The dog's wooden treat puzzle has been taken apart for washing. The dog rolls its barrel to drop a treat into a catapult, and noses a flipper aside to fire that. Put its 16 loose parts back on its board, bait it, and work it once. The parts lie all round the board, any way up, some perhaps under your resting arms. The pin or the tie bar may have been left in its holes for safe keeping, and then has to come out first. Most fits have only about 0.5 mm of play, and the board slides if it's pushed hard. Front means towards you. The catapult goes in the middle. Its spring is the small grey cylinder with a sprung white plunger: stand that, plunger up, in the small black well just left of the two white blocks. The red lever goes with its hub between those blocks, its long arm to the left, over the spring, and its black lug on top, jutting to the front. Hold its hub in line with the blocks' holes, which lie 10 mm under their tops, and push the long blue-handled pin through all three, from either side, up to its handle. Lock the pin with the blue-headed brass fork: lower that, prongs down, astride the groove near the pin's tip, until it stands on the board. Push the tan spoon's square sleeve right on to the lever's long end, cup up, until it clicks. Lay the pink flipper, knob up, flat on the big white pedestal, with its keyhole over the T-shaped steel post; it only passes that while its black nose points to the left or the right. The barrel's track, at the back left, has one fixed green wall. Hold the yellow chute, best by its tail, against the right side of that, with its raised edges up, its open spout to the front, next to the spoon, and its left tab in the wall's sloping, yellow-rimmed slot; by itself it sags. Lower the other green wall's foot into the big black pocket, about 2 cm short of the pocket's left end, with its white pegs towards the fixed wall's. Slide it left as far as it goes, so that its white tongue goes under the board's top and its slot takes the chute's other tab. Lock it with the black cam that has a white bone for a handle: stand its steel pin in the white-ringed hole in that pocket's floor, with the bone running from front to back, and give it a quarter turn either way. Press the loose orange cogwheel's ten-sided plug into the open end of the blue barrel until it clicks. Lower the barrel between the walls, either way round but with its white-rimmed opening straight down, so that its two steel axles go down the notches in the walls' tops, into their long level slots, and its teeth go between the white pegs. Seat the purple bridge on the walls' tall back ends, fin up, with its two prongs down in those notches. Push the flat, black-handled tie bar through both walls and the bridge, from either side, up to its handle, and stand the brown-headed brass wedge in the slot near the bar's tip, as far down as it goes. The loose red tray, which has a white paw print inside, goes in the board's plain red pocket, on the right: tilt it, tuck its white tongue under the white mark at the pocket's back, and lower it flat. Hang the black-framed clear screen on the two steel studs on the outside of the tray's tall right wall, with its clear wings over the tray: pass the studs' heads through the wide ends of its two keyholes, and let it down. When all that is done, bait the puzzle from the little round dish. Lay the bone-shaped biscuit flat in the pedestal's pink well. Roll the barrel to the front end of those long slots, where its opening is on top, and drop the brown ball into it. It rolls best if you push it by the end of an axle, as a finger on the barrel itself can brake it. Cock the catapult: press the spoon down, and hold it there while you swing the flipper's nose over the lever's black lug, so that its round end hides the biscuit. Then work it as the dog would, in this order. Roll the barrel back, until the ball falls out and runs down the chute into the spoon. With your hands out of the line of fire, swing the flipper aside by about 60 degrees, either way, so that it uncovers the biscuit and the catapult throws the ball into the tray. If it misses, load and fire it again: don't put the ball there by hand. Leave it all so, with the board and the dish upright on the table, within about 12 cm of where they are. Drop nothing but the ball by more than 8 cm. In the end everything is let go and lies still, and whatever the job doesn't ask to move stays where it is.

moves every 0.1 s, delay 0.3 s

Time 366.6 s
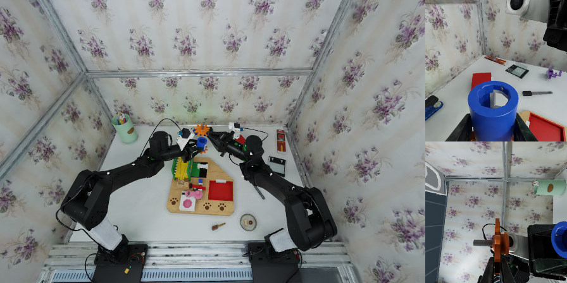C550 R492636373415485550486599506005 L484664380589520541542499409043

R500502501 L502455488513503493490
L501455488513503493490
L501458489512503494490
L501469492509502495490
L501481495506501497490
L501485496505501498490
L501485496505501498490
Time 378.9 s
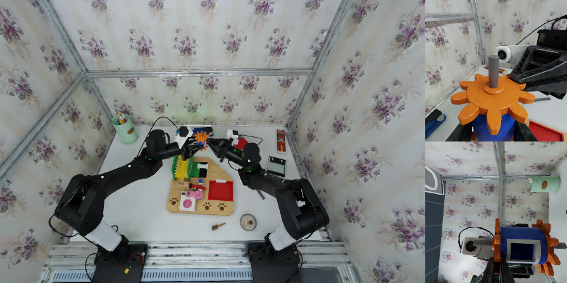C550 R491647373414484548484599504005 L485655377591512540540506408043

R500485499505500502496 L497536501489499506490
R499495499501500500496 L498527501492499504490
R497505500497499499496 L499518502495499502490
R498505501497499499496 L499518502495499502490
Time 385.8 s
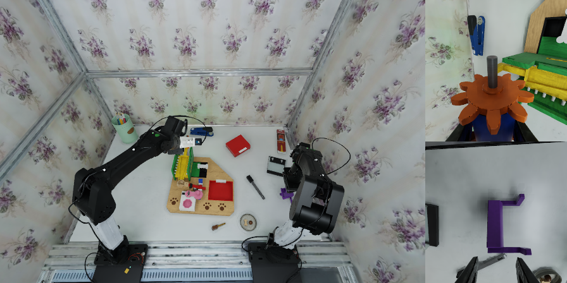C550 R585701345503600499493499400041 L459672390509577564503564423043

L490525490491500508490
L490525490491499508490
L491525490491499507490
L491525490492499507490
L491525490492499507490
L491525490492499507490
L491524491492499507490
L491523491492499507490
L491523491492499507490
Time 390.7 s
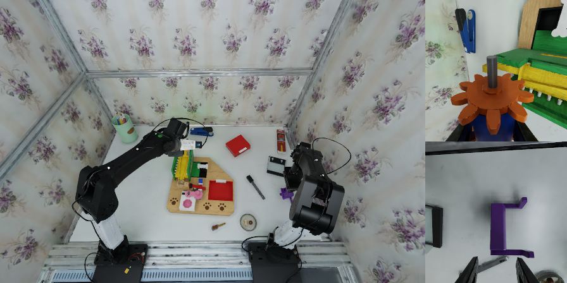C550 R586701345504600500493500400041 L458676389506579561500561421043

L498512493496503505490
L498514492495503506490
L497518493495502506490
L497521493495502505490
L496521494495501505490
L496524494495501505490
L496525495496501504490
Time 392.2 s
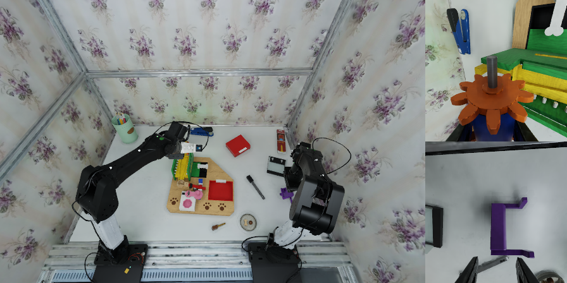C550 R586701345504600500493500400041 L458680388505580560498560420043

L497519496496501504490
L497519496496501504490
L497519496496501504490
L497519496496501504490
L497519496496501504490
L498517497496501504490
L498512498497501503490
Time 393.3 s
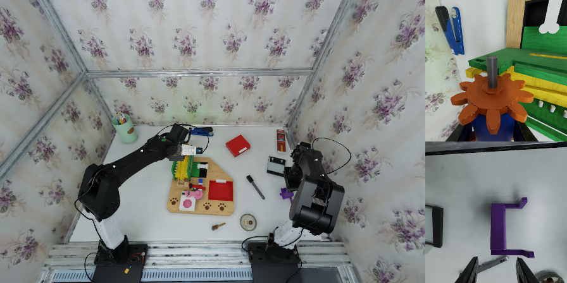C550 R586701345504600500493500400041 L458684388504582557496557418043

L499502499
L499501499
L499501499
L499501499
L499501499
L499501499
L499501499
L499501499
L499501499
hold
L499505499
L498510499
L498513499
L499511501
L501506503
L502504505
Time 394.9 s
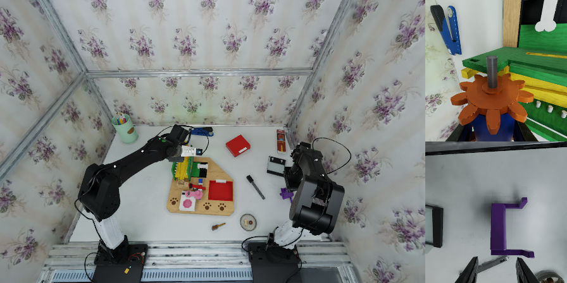C550 R586701345504600500493500400041 L457687387503583556494556417043

L502505506
L502506505
L501507505
L501505504
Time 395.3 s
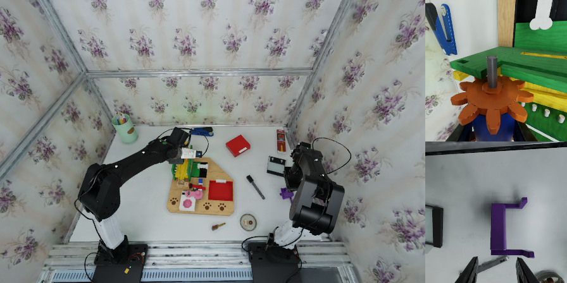C550 R586701345504600500493500400041 L457689387503583556494556417043

L501502504
L500500504
L500500504
L500500503
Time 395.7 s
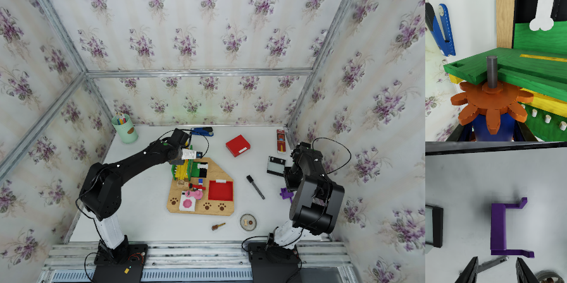C550 R586701345504600500493500400041 L457691387503583556494556417043

L500501503
L500501503
L500501503
L500501503
L500501503
L500501502
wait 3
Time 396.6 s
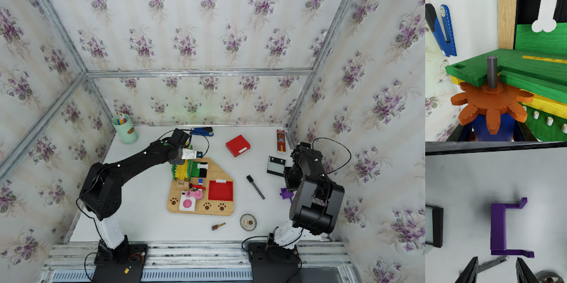C550 R586701345504600500493500400041 L457691388503582557495557418043

hold
L499500502
L498502503
L499503503
L499504503
L499505502
L499505502
L499506502
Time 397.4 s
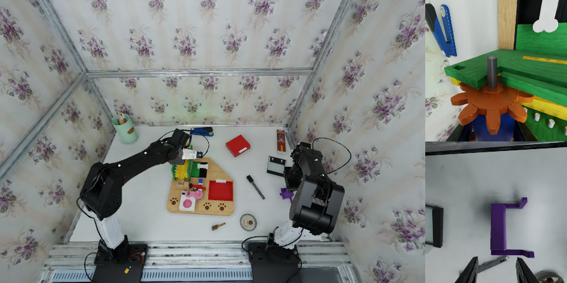C550 R586701345504600500493500400041 L457692388503582557494557418044

L499506502
L499507501
L499508501
L499508501
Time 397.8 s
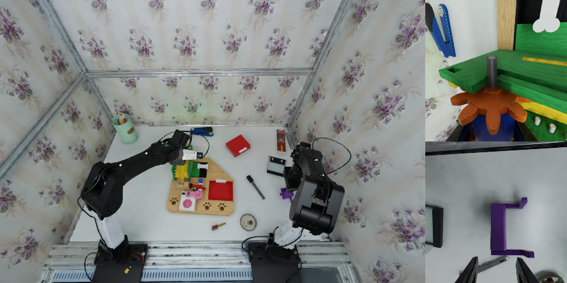C550 R586701345504600500493500400041 L457693388503582557494557418044

L499507501
L499505501
L499502501
hold
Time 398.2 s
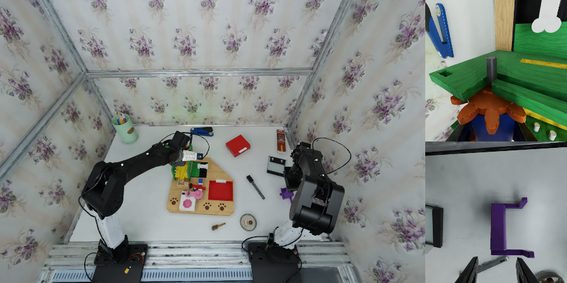C550 R586701345504600500493500400041 L457696388503582557494557418044

hold
hold
R501514499 L500500500500500500514
R502528498501500501500 L500500500500500500507
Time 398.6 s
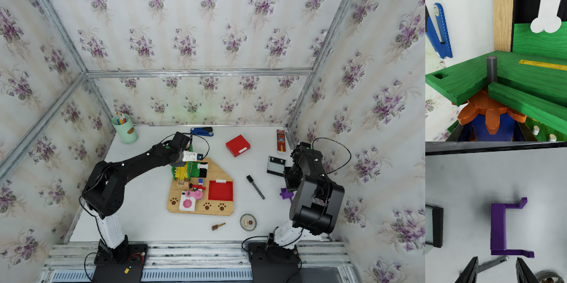C550 R586701345504600500493500400041 L457696388503582557494557418044

R502535497 L500492495500500500506
R501536498 L499485488
R500526503 L498474479
R499519504 L497463471
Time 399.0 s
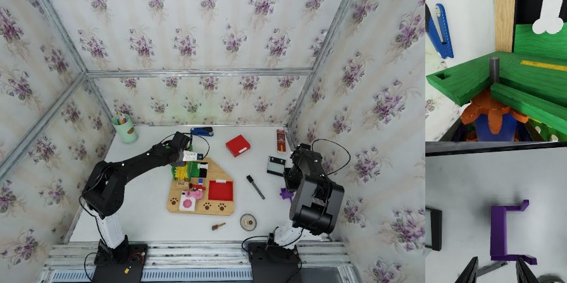C550 R586705344504600500492500400041 L458696389504581558495558419051

R499513502 L507459475503495490500
R498511499 L516464481505490481500
R497512497498499502500 L522474488506486472500
R496512496497499503500 L527481492506485467500
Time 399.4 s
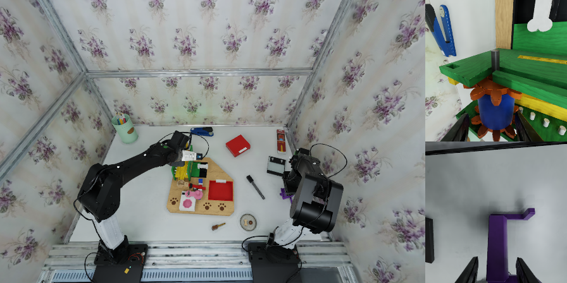C550 R587709345505600503492503400041 L458688385505580559496560420050

R496512496497499503500 L533477495506485461500
R496511496497499503500 L538468498508485455500
R496511496497499503500 L541459497508486450500
R496511496497499503500 L542455495507487447500
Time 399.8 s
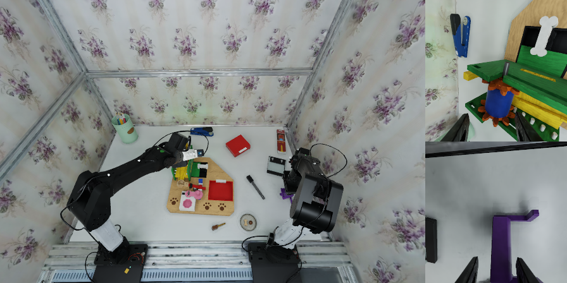C550 R588709346506600503492504400041 L463685382515575565521561424050

R496511496497499503500 L542450492505489444500
R496511496497499503500 L541448490503491443500
R495511496497499503500 L537445486501494442500
R496509496497499502500 L535442483500497442500
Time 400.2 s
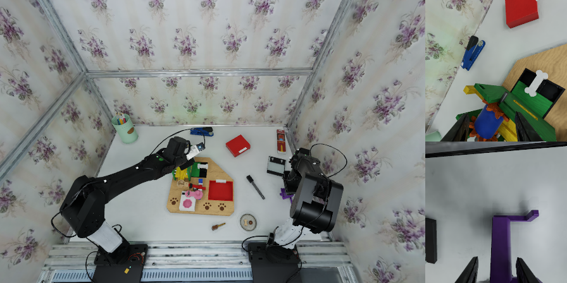C550 R588709346506600503492504400041 L473678380535560572557548433050

R497506497 L531439478498500442500
R498503499 L529436474497503442500
R497503499 L524435468495506442500
R498503499 L520434464494509443500
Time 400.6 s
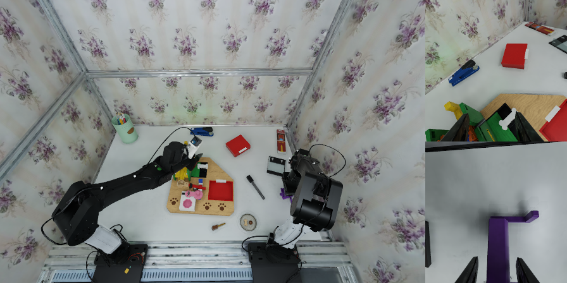C550 R587711345504600501492501400041 L482669376555538575577512437050

R498503499 L515436462494512447500
R498503498 L511438462494514450500
R497503499 L507445463494514457500
R497503499 L504451465495514463500
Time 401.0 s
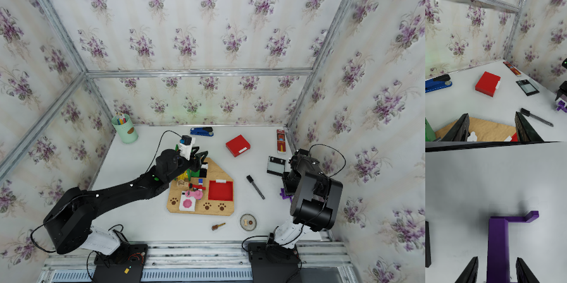C550 R587711345504600501492501400041 L488656367570511571570469436050

R498503499 L503461474497511474500
R498503498 L501471482499508483500
R498503498 L501479488501505490500
R497503499 L501486490501504495500
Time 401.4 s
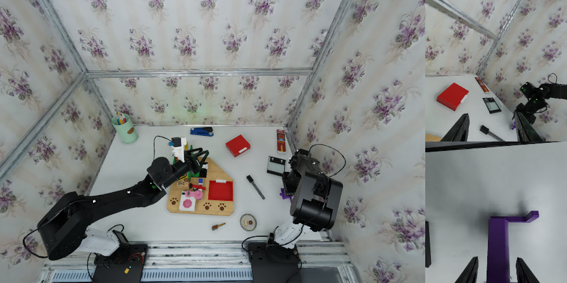C550 R587711345504600501492501400041 L490646359577490563548443433050

R497503499 L501489491501503497500
R498503499 L501490491501503497500
R498503498 L501490492501503497500
R498503498 L501490492502503498500
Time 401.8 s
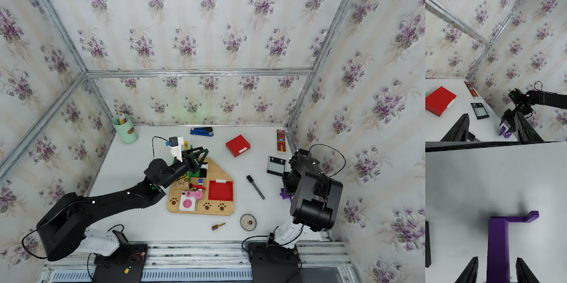C550 R587711345504600501492501400041 L490644358577485562543440433050

R497503498 L501490492502502498500
R497503498 L501491492502502498500
R498503499 L501490492502502498500
R498503499 L501491492502502498500
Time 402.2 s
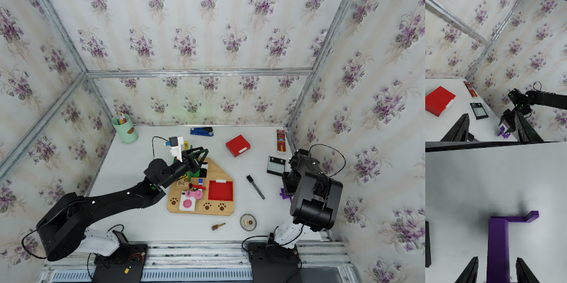C550 R587711345504600501492501400041 L490643358577485562542440432050

R498503499 L500491493502502498500
R497503499 L500491493502502498500
R498503499 L500491493
R498503499 L500492493
R498502498 L500492493
R498502499 L501493493
R498502499 L501494494
R498502499 L501494494
R498502499 L501494494
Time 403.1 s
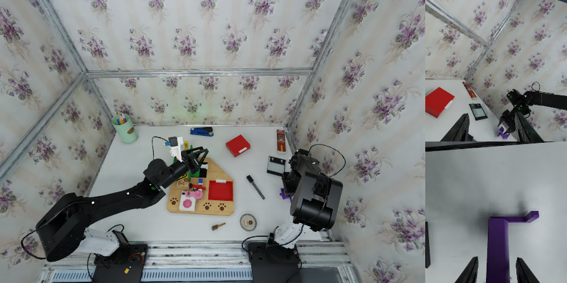C550 R587712345504600501492501400041 L490642358577484561542440432050

R498502499 L501494494
R498502499 L501495494
R499502499 L501494494
R499501499 L501495495
L501494495
L501494494
L501495494
R499500500500500501460 L501495495
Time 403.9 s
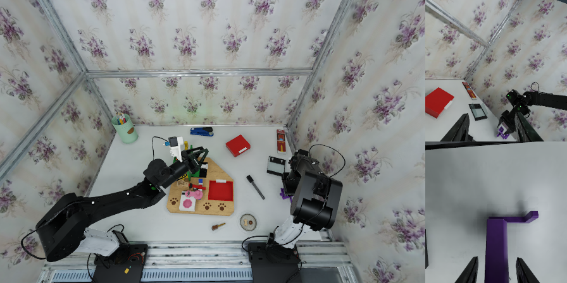C550 R587712344504600500493500400041 L490642358577484561541440432050

R500500500501500501460 L501494495
R500500500501500500478 L501494495
R499500500500500500478 L501494495
R499500500500500500478 L501494495
L501494495
